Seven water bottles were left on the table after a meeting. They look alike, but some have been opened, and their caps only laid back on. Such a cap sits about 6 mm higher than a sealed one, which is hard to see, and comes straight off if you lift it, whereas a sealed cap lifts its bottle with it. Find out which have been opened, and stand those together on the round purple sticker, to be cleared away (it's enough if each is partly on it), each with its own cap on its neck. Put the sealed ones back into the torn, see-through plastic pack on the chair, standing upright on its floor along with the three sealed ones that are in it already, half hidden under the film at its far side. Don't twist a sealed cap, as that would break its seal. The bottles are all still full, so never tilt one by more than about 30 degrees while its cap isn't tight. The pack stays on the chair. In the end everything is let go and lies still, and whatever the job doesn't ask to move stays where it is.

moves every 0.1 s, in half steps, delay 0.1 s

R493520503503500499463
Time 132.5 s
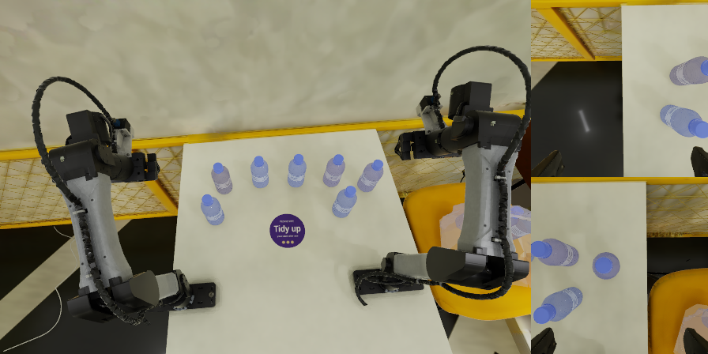C560 R593652356498589546600499507093 L415652342496589546600501508094

R489542507506500501463
R477580514518504502478
R468598525532510501500
R467594534542512500500
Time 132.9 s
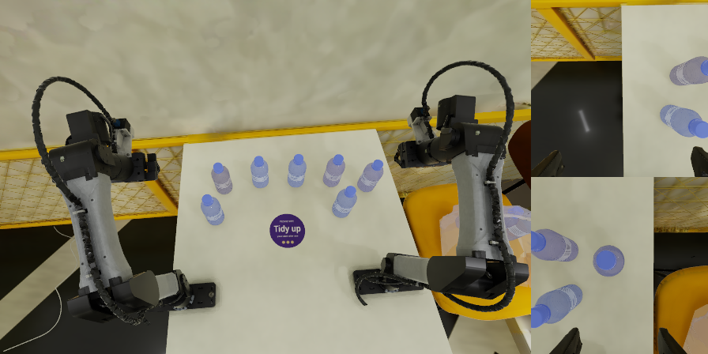C560 R590665354496590544600500508057 L415652342496589546600501508094

R474574550548514499500
R487536558545514500500
R493516557538512500500
R501488548531510500500
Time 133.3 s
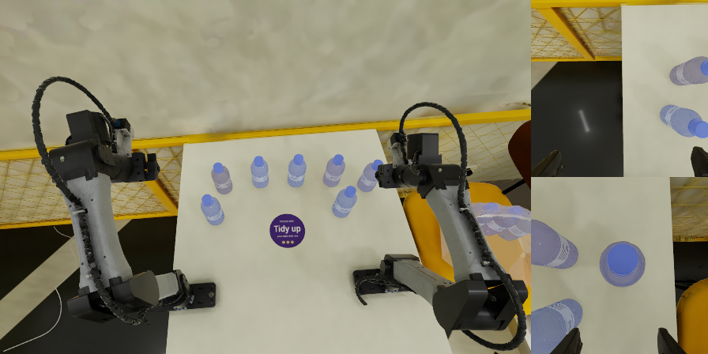C560 R585683355497584553600499506056 L415652342496589546600501508094

R502478534523508500500
R504474524516506501500
R502480515512504500500
R503484511509504501500
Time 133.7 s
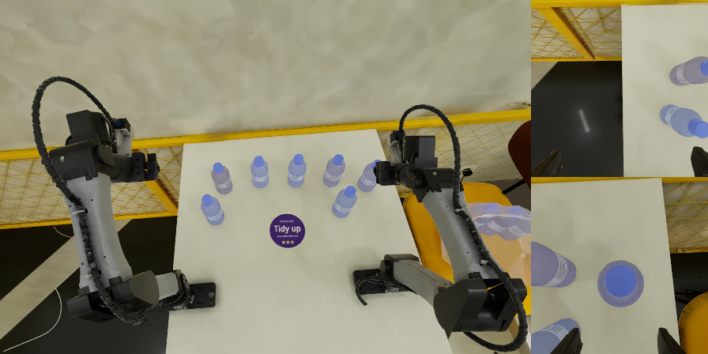C560 R585683359499580560600499503056 L415652342496589546600501508094

R502484508509504501500
R502486508507502500500
R501490506
R501494503
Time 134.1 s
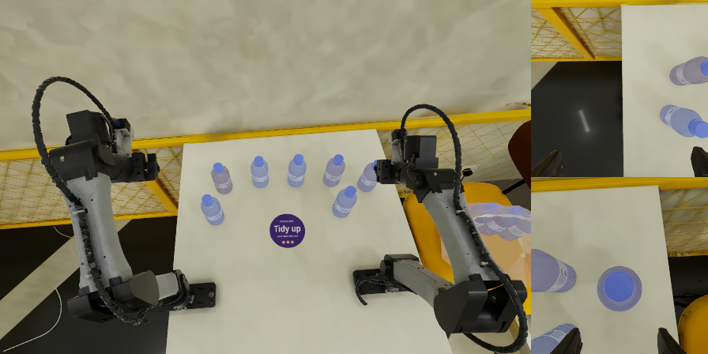C560 R585682360499578562600499502056 L415652342496589546600501508094

hold
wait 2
R499514513
R498528527
R497552543
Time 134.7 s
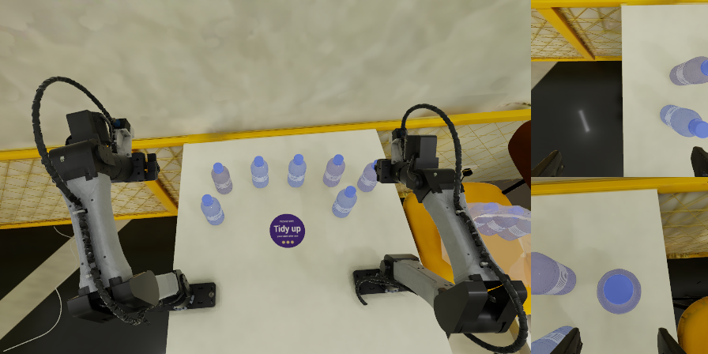C560 R585681361500577563600499502056 L415652342496589546600501508094

R497576554
R498568548
R499548544
R501522529
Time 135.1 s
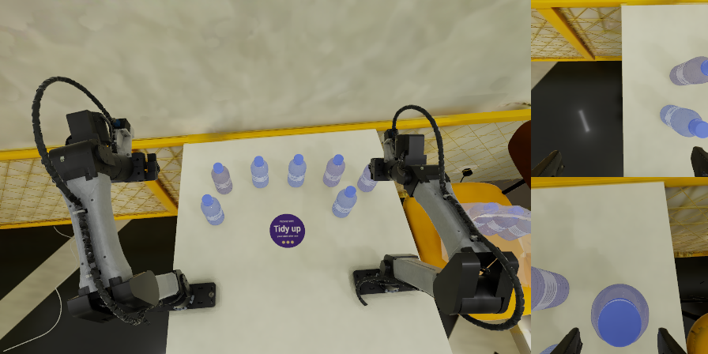C560 R584691367499579561600499502056 L415652342496589546600501508094

R501510517
R501512506
R500516500
R501518498
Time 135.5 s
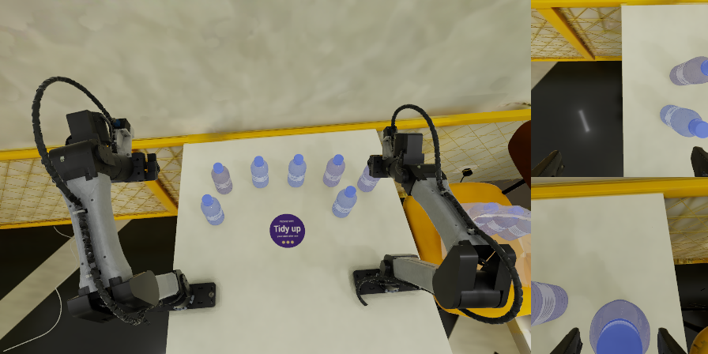C560 R584691370499577564600499502056 L415652342496589546600501508094

R500518496
R500516496
R499510497
R501506498
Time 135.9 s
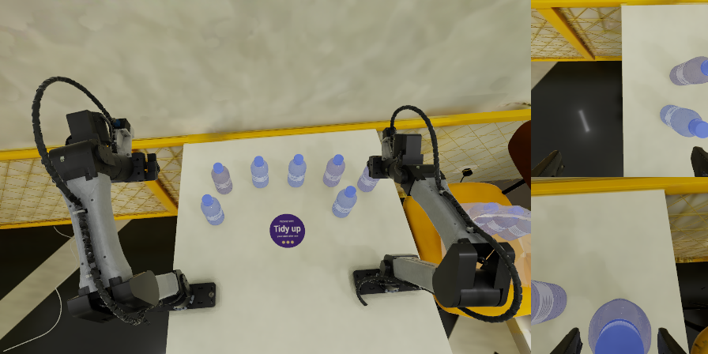C560 R584692370499577563600499502056 L415652342496589546600501508094

hold
hold
hold
hold
R500500500500500500460
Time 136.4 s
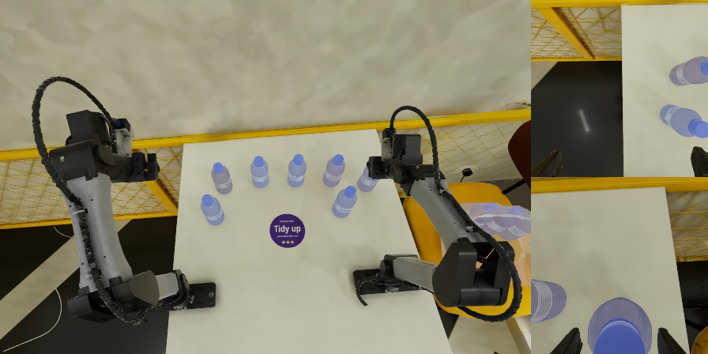C560 R584693370499578563600499502056 L415652342496589546600501508094

R500500500500500500460
R500498500500500500461
R500498500500500500470
R501478498500500500470
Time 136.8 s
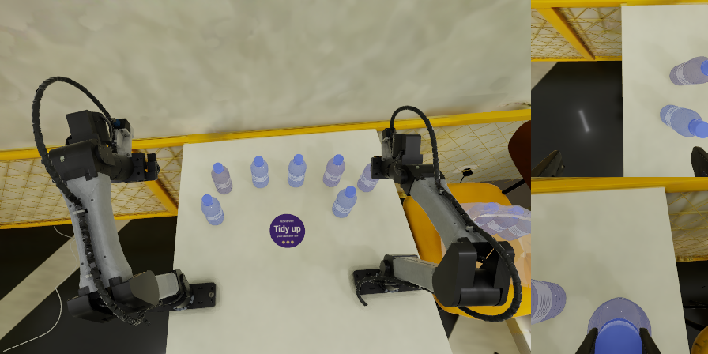C560 R584693370500578563600499502030 L415652342496589546600501508094

R503456495500500500470
R531428472500510500490
R556402455502520501490
R593384431510534499490
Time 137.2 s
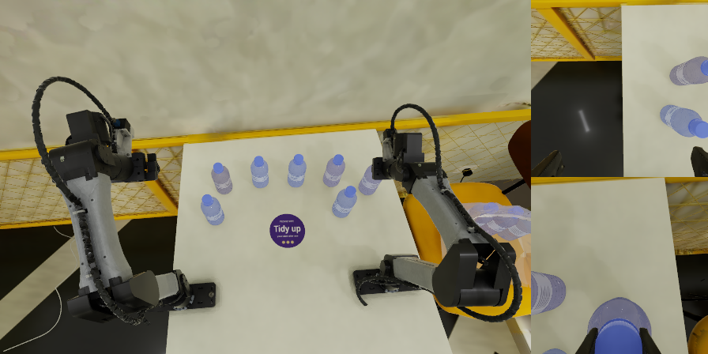C560 R586692367501581558600499500030 L415652342496589546600501508094

R611376416515544498490
R618386401514552497490
R619400395511558497490
R618410390507562497490
